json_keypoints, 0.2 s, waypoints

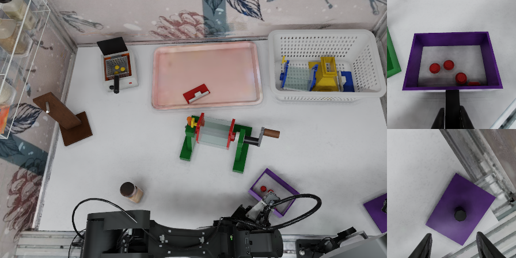R 112 -468 80, 27 -16 -95, -56 -83 -3, 54. L 103 -105 53, 54 -42 -73, -65 -76 -5, 16. Camera -11 7 905, 40 8 -91, 2 -100 -8
{"right": {"points": [79.0, -449.2, 193.4, 132.7, -437.3, 80.5, 91.2, -498.6, 78.6]}, "left": {"points": [37.8, -55.4, 141.0, 91.2, -119.0, 52.6, 114.4, -91.8, 54.3]}}

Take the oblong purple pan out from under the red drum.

{"right": {"points": [79.3, -451.3, 183.2, 130.3, -441.2, 68.7, 86.9, -502.1, 68.5]}, "left": {"points": [44.3, -80.0, 142.6, 101.3, -148.9, 62.0, 115.2, -134.5, 61.9]}}
